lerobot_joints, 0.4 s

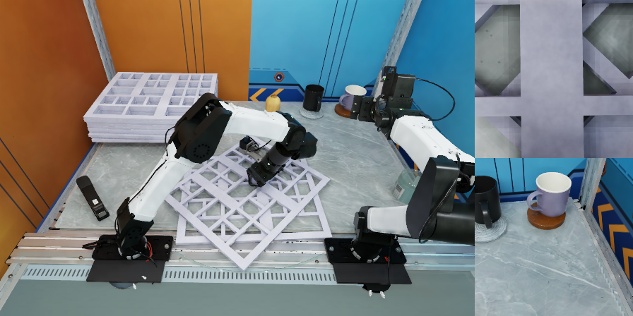R joints -8 55 43 -12 6 0, 334 -369 241, 89 -23 -39, -23 -97 4, 93. L joints -65 132 107 -75 -23 -114, 234 -31 34, 29 32 -90, 74 -67 0, 58. Camera -385 33 676, 74 0 -67, 1 -100 1
{"right_j1.pos": -7.8, "right_j2.pos": 54.7, "right_j3.pos": 42.8, "right_j4.pos": -11.5, "right_j5.pos": 6.3, "right_j6.pos": 0.0, "right_grip.pos": 100, "left_j1.pos": -64.6, "left_j2.pos": 131.7, "left_j3.pos": 107.3, "left_j4.pos": -75.5, "left_j5.pos": -23.3, "left_j6.pos": -114.3, "left_grip.pos": 63}

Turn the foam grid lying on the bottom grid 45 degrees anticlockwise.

{"right_j1.pos": -7.8, "right_j2.pos": 54.7, "right_j3.pos": 42.8, "right_j4.pos": -11.5, "right_j5.pos": 6.3, "right_j6.pos": 0.0, "right_grip.pos": 100, "left_j1.pos": -64.1, "left_j2.pos": 132.0, "left_j3.pos": 106.8, "left_j4.pos": -75.2, "left_j5.pos": -22.3, "left_j6.pos": -114.7, "left_grip.pos": 64}
